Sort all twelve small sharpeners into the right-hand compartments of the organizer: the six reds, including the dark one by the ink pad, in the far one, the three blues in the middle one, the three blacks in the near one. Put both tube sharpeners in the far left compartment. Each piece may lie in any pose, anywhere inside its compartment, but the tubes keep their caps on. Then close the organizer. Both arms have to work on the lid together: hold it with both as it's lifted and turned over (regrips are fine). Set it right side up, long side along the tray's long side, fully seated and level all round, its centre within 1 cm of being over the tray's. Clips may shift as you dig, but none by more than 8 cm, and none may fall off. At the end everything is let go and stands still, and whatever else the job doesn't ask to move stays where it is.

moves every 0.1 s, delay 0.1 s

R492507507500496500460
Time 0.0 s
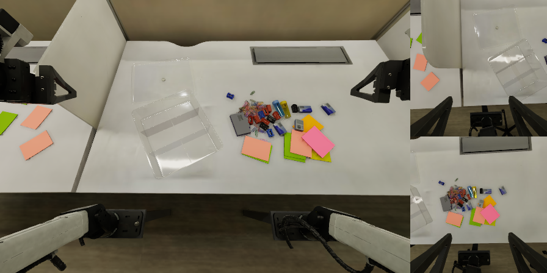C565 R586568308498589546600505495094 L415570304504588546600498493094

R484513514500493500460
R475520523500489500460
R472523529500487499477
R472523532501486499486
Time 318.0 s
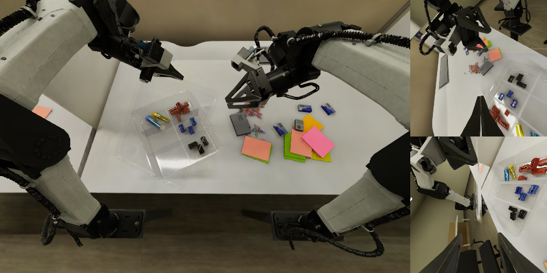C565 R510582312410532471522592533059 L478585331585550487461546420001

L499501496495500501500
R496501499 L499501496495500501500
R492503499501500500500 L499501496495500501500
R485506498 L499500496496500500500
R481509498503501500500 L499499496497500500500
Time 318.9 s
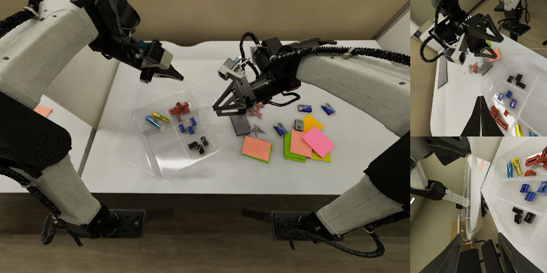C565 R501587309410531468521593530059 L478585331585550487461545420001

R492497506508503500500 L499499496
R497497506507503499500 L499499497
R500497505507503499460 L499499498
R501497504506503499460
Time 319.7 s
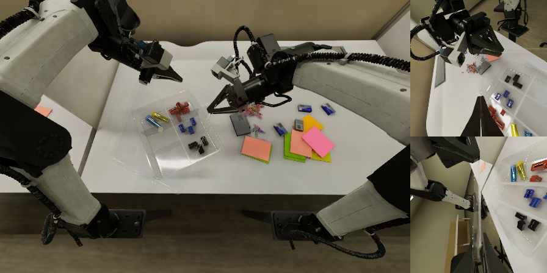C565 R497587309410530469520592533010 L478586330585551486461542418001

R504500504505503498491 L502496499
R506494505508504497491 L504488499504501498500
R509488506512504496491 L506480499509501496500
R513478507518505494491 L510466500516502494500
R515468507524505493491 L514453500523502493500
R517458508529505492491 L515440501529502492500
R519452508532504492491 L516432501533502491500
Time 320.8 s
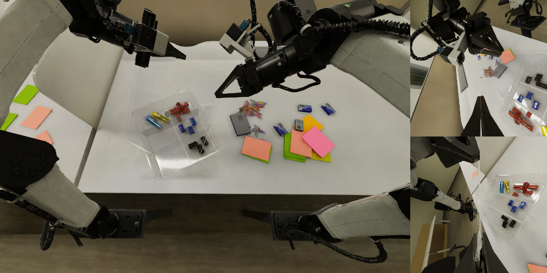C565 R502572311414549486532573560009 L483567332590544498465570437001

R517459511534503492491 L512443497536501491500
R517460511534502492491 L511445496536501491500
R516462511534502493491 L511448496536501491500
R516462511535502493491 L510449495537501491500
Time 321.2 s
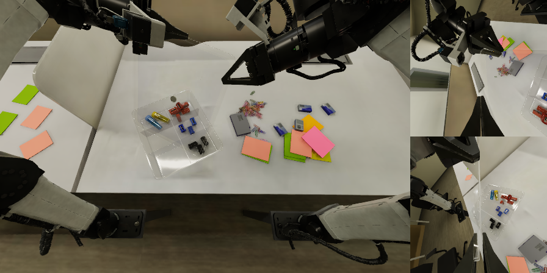C565 R506564313418557500537553576009 L486554332593537508470585458001

R516461511536502493491 L509449493538500491500
R516459511537502492491 L508448491539500491500
R514456511538501492491 L506447490540499491500
R513455511539501492491 L505448489540499490500
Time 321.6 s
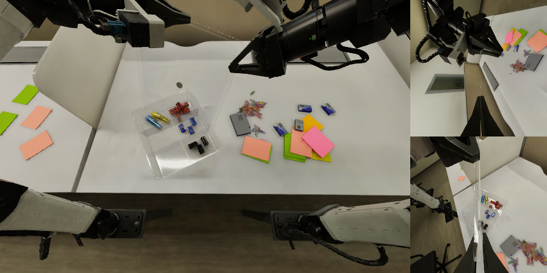C565 R509558315421560514539531587009 L488545332595528514475595479001

R512454511539501492491 L504449488541498490500
R512453510539501492491 L504450488541498489500
R511450510540501492491 L503449487542497489500
R510448509540501492491 L502448486543497488500
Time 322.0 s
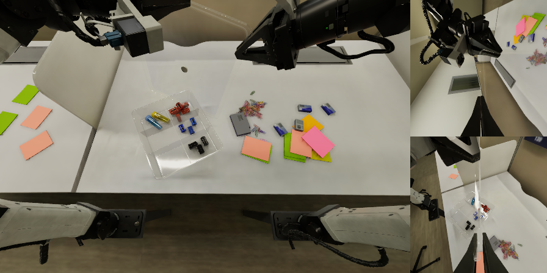C565 R511551317426561528539505592009 L489537330597517519482598503001

R508446507541501491491 L500448484543497487500
R507444506541501491491 L499448483543497487500
R506443504541501491491 L499448482543497487500
R506441502541501491491 L498449480543497486500
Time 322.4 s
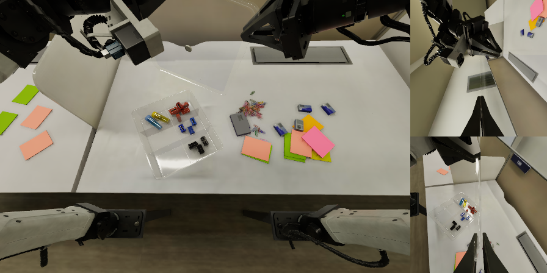C565 R512544319432559543538478590009 L489528327598503521491595528001

R505441499541500491491 L498450479543497486500
R504440497541500491491 L497451477543497485500
R503439495540500491491 L497451476543498485500
R502438493540500491491 L496452475542498485500
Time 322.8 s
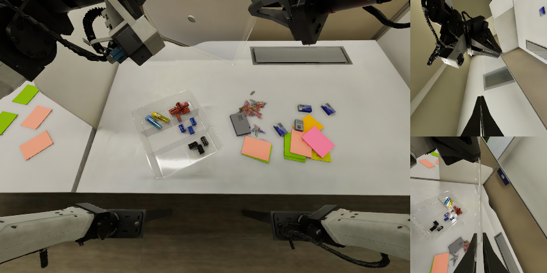C565 R514534320437551559535451580009 L489519325597489519499585553001

R501437491539499491491 L496452474542498485500
R501438490539499490491 L496455475541498485500
R501441490537499490491 L497458476540498485500
R502444491536500490491 L498462479538498485500
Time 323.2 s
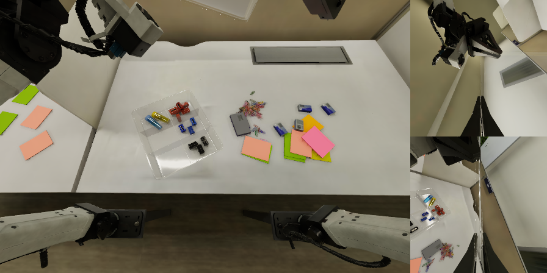C565 R514522319441537572530427562009 L488508319596475512508565575001

R502447491534499491491 L500465481536497485500
R502446489534499492491 L500464481535497485500
R501447487533498493491 L500464480534497485500
R500448486532498493491 L500465480533497485500
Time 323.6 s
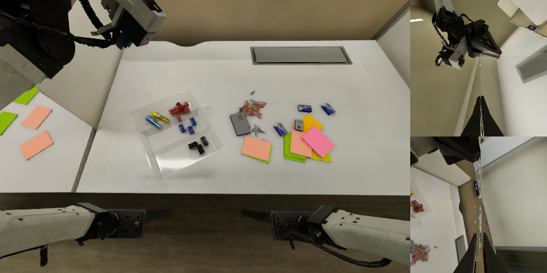C565 R515512319444523579522412542009 L488501316594467503513544589001

R499454487528497494491 L500469481529496486500
R499460488524497495491 L500473484525496487500
R498469488518497497491 L500479487519497489500
R498475489514498499491 L500482489515497490500
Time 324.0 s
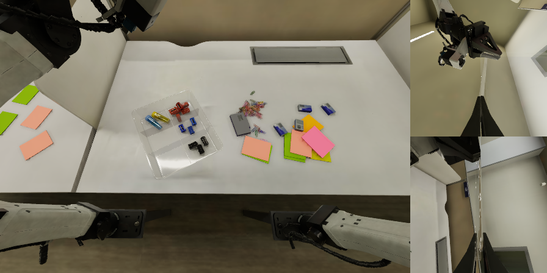C565 R515504318444511582516404524010 L488495313592462496515525596001

R498480490511498500491 L500485490511497491500
R498482490509498500491 L500486490510498491500
R498483490508498501491 L501487491509498492500
R498484491508498501491 L501487492509498492500
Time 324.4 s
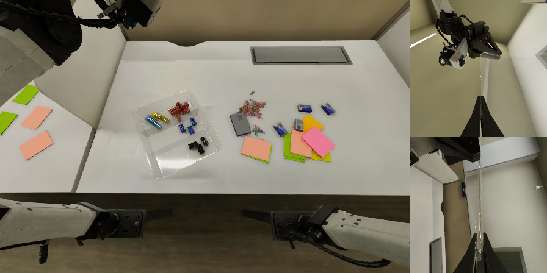C565 R515502318444509582515403520010 L487494313592461494515520597001

R498484491507498501491 L501487492508498492500
R498484491507498501491 L501487492508498492500
R498485491507498501491 L501487492508498492500
R498485491507498501491 L501488492508498492500
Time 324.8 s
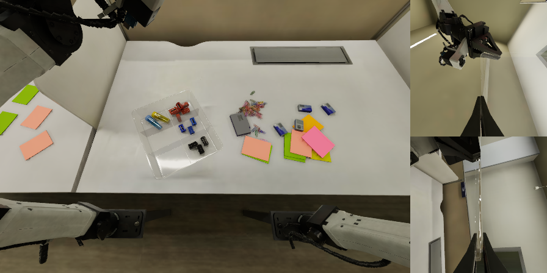C565 R515502318444508582514403520009 L487494313592460494515520597001

R498485491507498501491 L501488492508498492500
R498485491507498501491 L501488492508498492500
R498485491507498501491 L501488492508498492500
R498485491507498501491 L501488492508498492500
R498486491506498502491 L501488493507498493500
R497488493505498502491 L500489495506498493500
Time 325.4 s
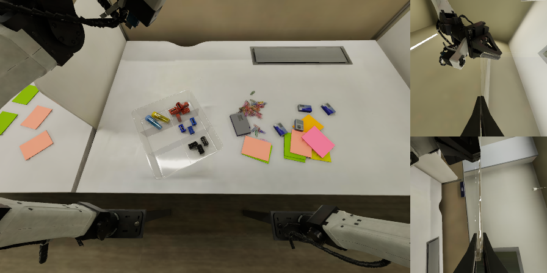C565 R516501317444507583513402517009 L488493312591459493515517597001

R496491496503498503491 L498491497503498495500
R495494498502498503491 L498492499502498495500
R495494498501498504491 L498492500502498496500
R495494498501498504491 L498492500501498496500
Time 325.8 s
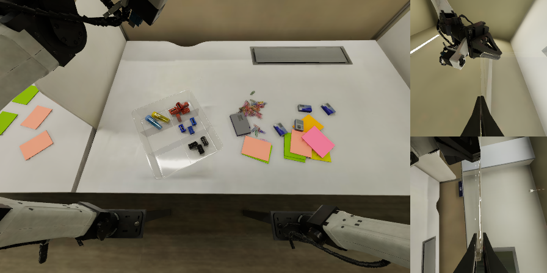C565 R516499316444505583512402514009 L488492310590458492515514598001

R495495498501498504491 L498493500501498496500
R495495498501498504491 L498493500501498496500
R495495498501498504491 L498493500501498496500
R495495498501498504491 L498493500501498496500
R495495498500498504491 L498493500501498496500
R495496498500498504491 L498493500501498496500
R495496498500498504491 L498493501500498496500
R495496499500498504491 L498494501500498496500
R495497499500498504491 L498494501500498496500
R495497499500498504491 L498494501500498497500
R495497499499498504491 L498494501500498497500
R495498499499498504491 L498494501500498497500
R495498499499498504491 L498494502499498497500
R495498499499498504491 L498494502499498497500
R495498499499498504491 L498494501499498497500
R495498499499498504491 L498494501500498497500
R495498499499498504491 L498494501500498497525
R495498499499498504491 L497494501500498497525
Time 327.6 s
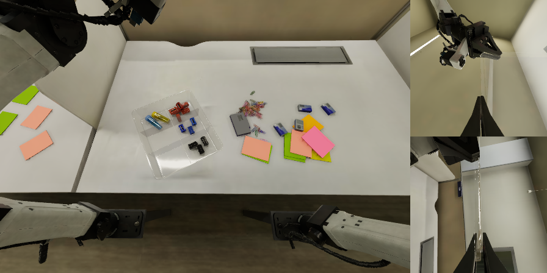C565 R516499316444504582512402513009 L488492310590457491515511598005

R498497501 L497495503498499497516
R507498507501504501491 L494495506496498497500
R508498507501504500491 L494495507495498498500
R509497507501505500491 L494496507495498498500
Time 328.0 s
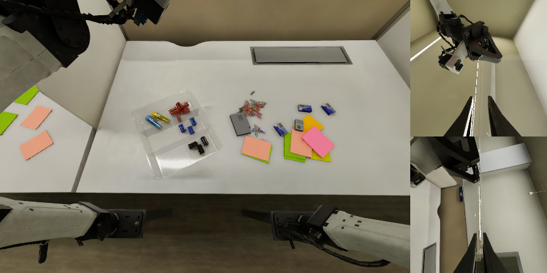C565 R512499314439504579514402516009 L489492308590457489515508599025

R510498507501505500491 L488505508494499497500
R511499507501504500491 L481514508493499496500
R516504508501504500491 L472525513488497496500
R523507509501504500491 L464531516483495496500
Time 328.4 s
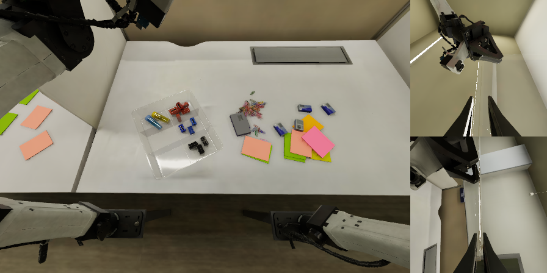C565 R511501314438506578513402518009 L488494308589455489515506599025

R526497504503504502491 L467519512484496497500
R536489497506503505491 L462508510482493495500
R543485493508502507491 L459502509480491494500
R547491493507501507491 L453506514475488494500
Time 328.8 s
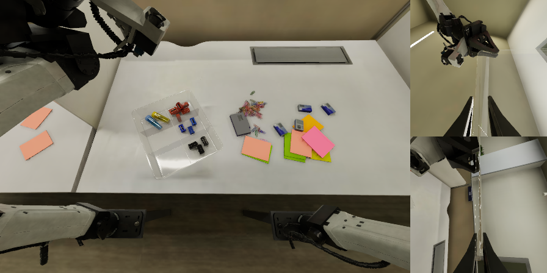C565 R513511318437514577509404525010 L482504313589455499510518598025

R547494496507500506491 L452509521471486494500
R540499498507499504491 L457513525467487493500
R535504499508498502491 L460517528465488493500
R530507499509497500491 L463518529464489492500
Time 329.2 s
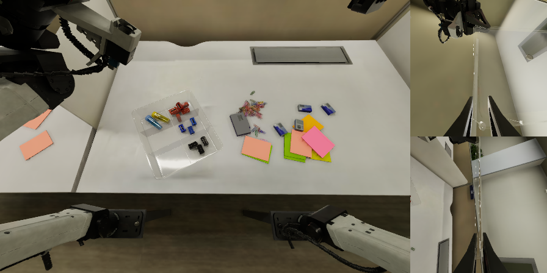C565 R524518318435513575512405528010 L470508316587453518499535594025

R528510497510496497491 L463517529464488490500
R525514495511495493491 L461516530464486488500
R523515494511494492491 L462517528464486487500
R523510497514496493491 L468521524464489487500
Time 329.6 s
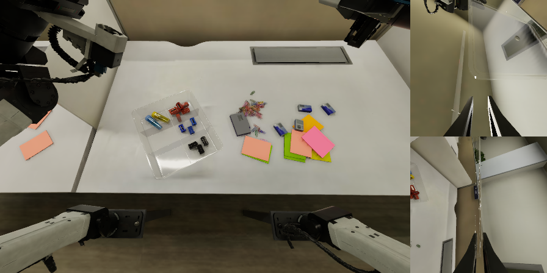C565 R530529318430516570509405531010 L461512323581456539492558581025

R524509500515498493491 L471524521464490487500
R521510501515499494491 L473526519464491487500
R518510502515499494491 L475526517465492486500
R516511503514499495491 L477527515465492485500
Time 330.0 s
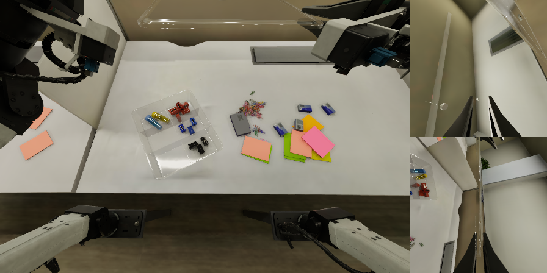C565 R533540318425517563502404529010 L456517328572462558491578562025

R516511504514500495491 L478528514465492485500
R515511504514500496491 L480528511466492484500
R515512505514500496491 L481526508467492484500
R512511504514500496491 L484524505468492483500
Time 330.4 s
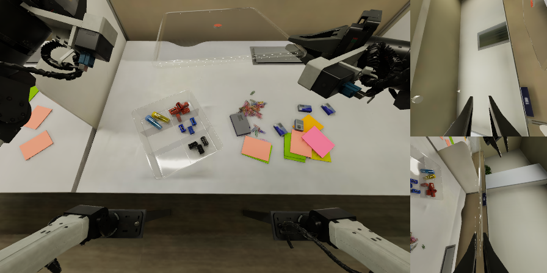C565 R533550318420518557498404527010 L451525332563474573495592538025

R511510505514501496491 L487520501469493483500
R509511505513501497491 L489516498471493482500
R508512506512501497491 L489510496473492482500
R507513507512501497491 L490509494474492481500
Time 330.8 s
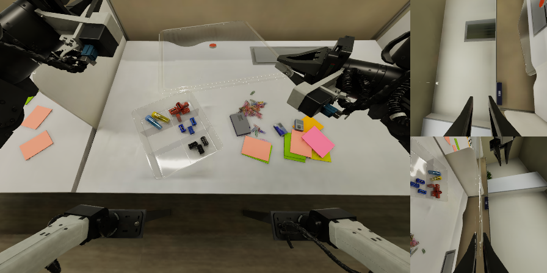C565 R532560317416517552496403524010 L450534334555490583503599510025

R507513508512501497491 L490509493474491481500
R505515509511501497491 L490511491474491480500
R502517509510501498491 L490511489474490480500
R500519509509501498491 L491511488475490480500
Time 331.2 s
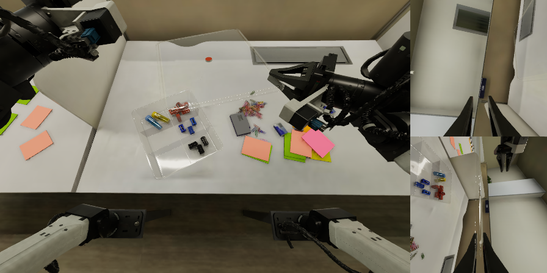C565 R531567316414515548494402519010 L450541334548506588515598486025

R499518509509501498491 L492510487475490480500
R499517510510501498491 L492510486475489480500
R499516510510501498491 L493512487475489480500
R498516509510502499491 L494515487474488480500
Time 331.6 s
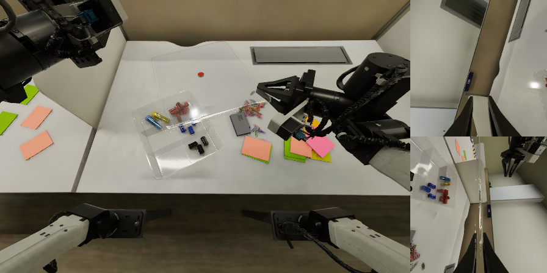C565 R527576315411514542493402517010 L451545330542521588528590466025

R497515508510502499491 L495519488473488481500
R496514508510502499491 L496522488473487481500
R496512509510503499491 L496523487473486481500
R495512509510503499491 L496523486473485482500
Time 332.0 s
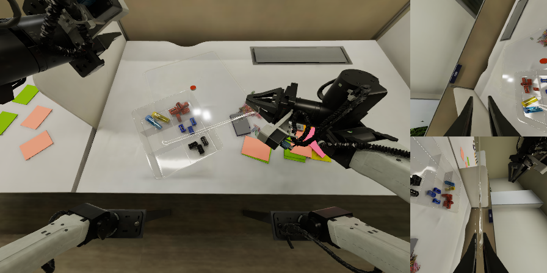C565 R522584313408513537492401515010 L452550326537536585541576450025

R495513509511503499491 L496522485473485482500
R495513510511504499491 L497521484473484482500
R495513511511505499491 L497522482473483483500
R494511511512506499491 L498522480473482484500
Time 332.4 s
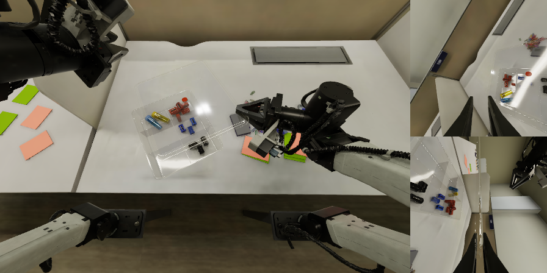C565 R516591309405512530491401511010 L454556321533553579554558439025

R494511512512507499491 L498523479473482484500
R494511514512508499491 L497523478474481485500
R495511516512508499491 L497522478474481486500
R496509516513509499491 L498520478475481487500
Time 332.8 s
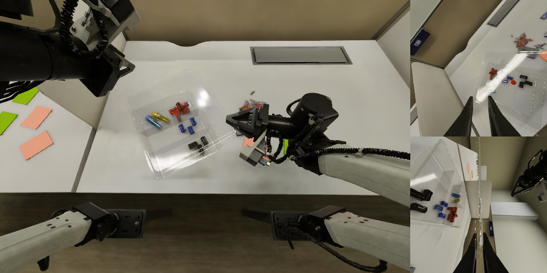C565 R510597305403510524491401506010 L456562315529568568566538435025

R496508516513510499491 L498519479476480488500
R497507516513510499491 L498519478477480490500
R498506518512510499491 L497517479479481491500
R502504520510511500491 L496512483483484492500
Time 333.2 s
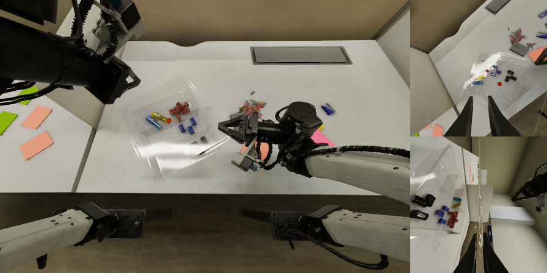C565 R505601302403509521490400499010 L458566309525579556576520438025

R503502521510512500491 L495510485485485493500
R503502521509512500491 L496508487487486493500
R503502521509512500491 L498508487488487493500
R504503521508512499491 L498508488488488493500
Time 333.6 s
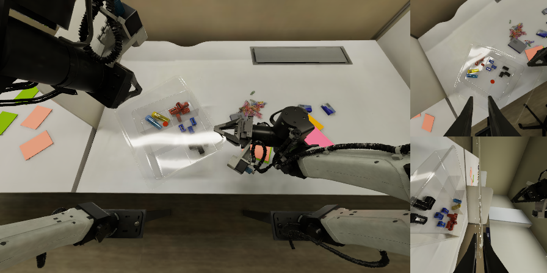C565 R502603301402508520491401495010 L458569306522585549581512443025

R505503521508512499491 L499507488488488493500
R505502521508511499491 L499507488488488493500
R505502521507511499491 L500506489489489493500
R507501522506512500491 L499504490491491494500
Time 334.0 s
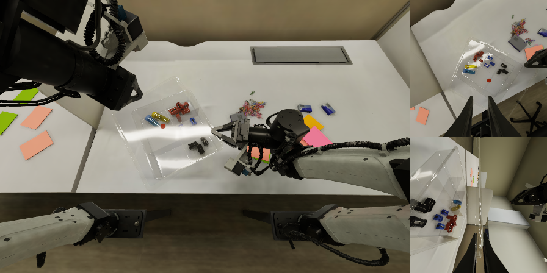C565 R501605300402508519490401492010 L458570304519588543585507447025

R508500523506512500491 L500502492494492494500
R509499524505512500491 L500501493495493494500
R510499524505512500491 L500501494495494494500
R510498523504512499491 L499501495496494494500
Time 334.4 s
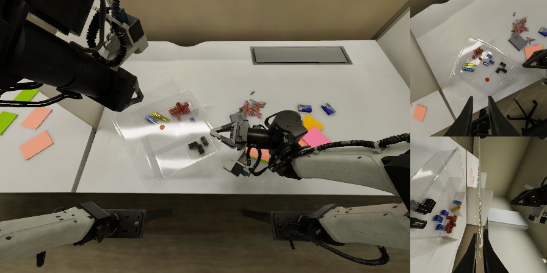C565 R500605300402507519491401491010 L459571303518589542586506449025

R510499523504512499491 L499501495496494494500
R510499523504512499491 L499501495496494494500
R510499523504512499491 L499501495496494494500
R510499523504512499491 L499501495496494494500
R510499523504512499491 L499501495496494494500
R510499523504512499491 L498501495496495495500
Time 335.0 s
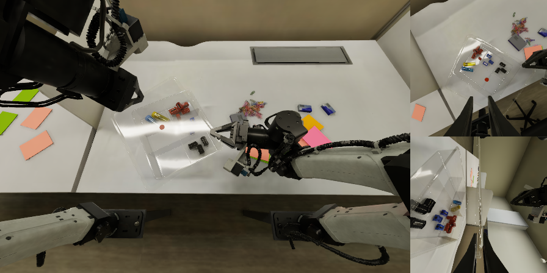C565 R500605300402507519491401490010 L459571302519589541587504450025

R509499522503512500491 L498501496497496496500
R507499518502509500491 L497500497498497498500
R506499514502507500491 L497500498
R504499510501505500491 L496500498
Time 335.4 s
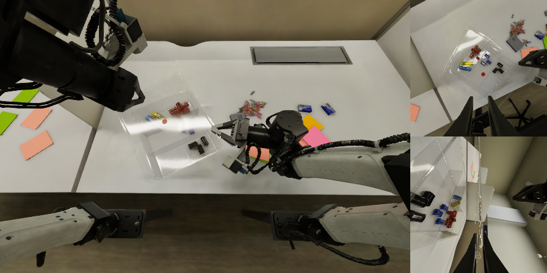C565 R501605303403507525490401489010 L460571302521589540588501452025

R503498509501504500491 L497500498
R503499508501504500491 L497500498
R503499508501504500491 L497500498
R503499508501504500491 L497500498
R503499508501504500491 L497500498
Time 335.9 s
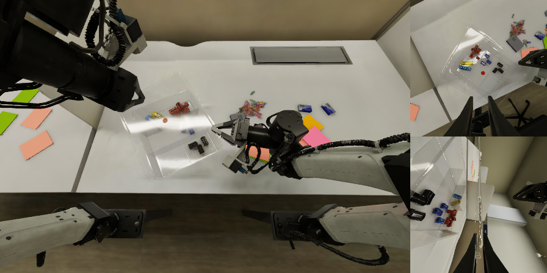C565 R501605304404507526489401488010 L460571302521590539588500453025

R503499508501504500491 L497500498
R503498507501503500491 L497500499
R503499507500503500491 L497500499
R503499507500503500491 L498499498
R503498507500503501491 L499499498
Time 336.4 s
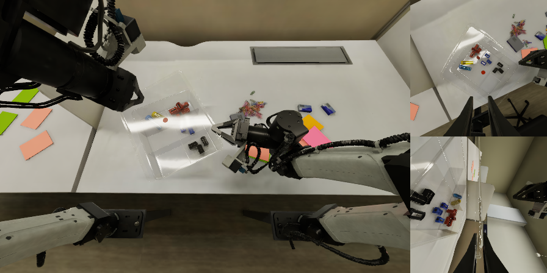C565 R501605304404507526489401488010 L459571302521590539589500454025

R503498507500503501491 L499499498
R503498507500503500491
R503498507500503500491
R503499507500503501491
R503499507500503500491
R503498507500503500491
R503498507500503501491
R503499507500503500491
R503499507500503500491
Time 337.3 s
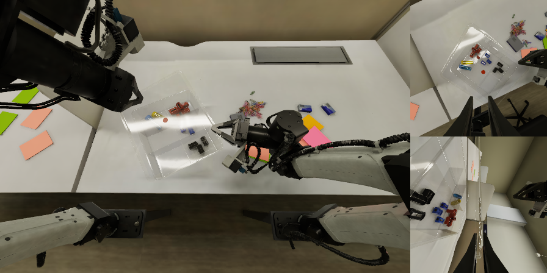C565 R501605304404507526489401488010 L459571301521589539589500454025

R503499507500503500491
R503498507500503501491
R507502506500506499491
R511506505500508498491
R512507503501508497491
R510506504500506498491
